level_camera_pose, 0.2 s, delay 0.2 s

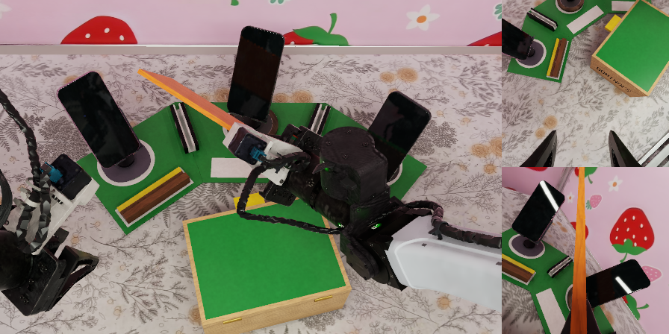R 3 578 405, -64 24 73, 52 -57 64, 6. L -205 546 227, 37 82 44, 77 0 -64, 51. Camera 759, 0 85 53, 100 0 0
R501644351436524573552443564006 L449636307537582544577500436051

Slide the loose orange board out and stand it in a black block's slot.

R491646362453531583577469555000 L449636307537582544577499436050
